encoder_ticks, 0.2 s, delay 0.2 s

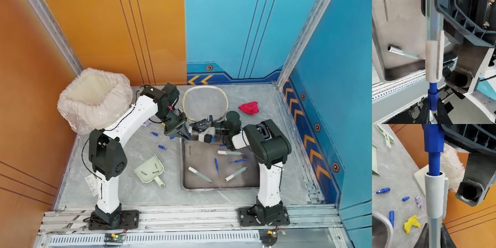R joints 17 118 48 69 -65 -61, 363 -28 147, 12 99 -2, 49 -5 87, 14. L joints -32 117 110 -80 44 -43, 280 -8 204, -32 -61 -72, 26 -79 55, 10. Camera -120 -8 912, 55 1 -84, -2 -100 -2
2244,3393,2598,2829,1307,1350,14,1682,3375,3305,1142,2546,1558,10

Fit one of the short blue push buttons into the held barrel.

2250,3393,2598,2840,1291,1351,0,1696,3420,3338,1154,2532,1579,0
